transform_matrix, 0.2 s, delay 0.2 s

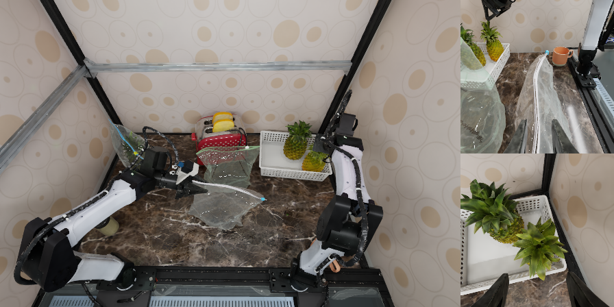R 436 -450 255, 63 -22 -74, -31 -95 2, 63. L 245 27 254, -2 -94 -34, -100 3 0, 26. Camera -121 -71 878, 64 1 -77, 1 -100 -1
right matrix: 0.709 -0.312 0.633 0.436 -0.219 -0.950 -0.223 -0.450 0.671 0.019 -0.741 0.255; gripper: 0.063
left matrix: -0.014 -1.000 -0.023 0.245 -0.343 0.026 -0.939 0.027 0.939 -0.005 -0.343 0.254; gripper: 0.026

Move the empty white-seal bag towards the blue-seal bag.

right matrix: 0.697 -0.316 0.644 0.432 -0.217 -0.949 -0.230 -0.447 0.684 0.021 -0.729 0.266
left matrix: -0.015 -1.000 -0.023 0.245 -0.342 0.027 -0.939 0.027 0.940 -0.006 -0.342 0.254; gripper: 0.012
